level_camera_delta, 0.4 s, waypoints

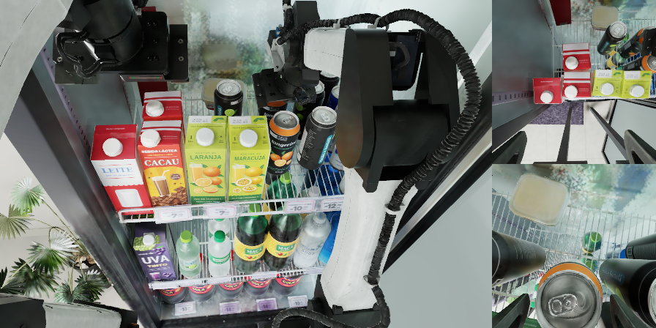R 98 504 589, -15 85 50, 96 1 27, 79. L -122 284 360, -4 87 50, 100 -1 9, 94. Camera 654, 5 79 62, 100 -6 0

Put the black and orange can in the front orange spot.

R500510504504501500501 L500500500
